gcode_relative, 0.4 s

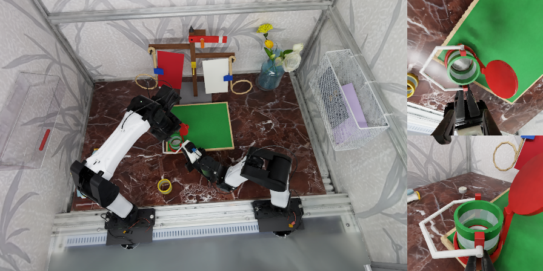R 254 74 111, 74 65 -16, 66 -75 1, 8. L 273 101 222, 16 -19 -97, 63 -73 25, 31. Camera -135 4 987, 45 -2 -89, -7 -100 -1

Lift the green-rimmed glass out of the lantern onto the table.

T1 G91 G1 X0.0 Y0.0 Z0.0 A0.0 B0.0 C0.0 S0.0
T2 G91 G1 X-0.9 Y1.6 Z-23.1 A3.2 B2.7 C0.3 S32.0
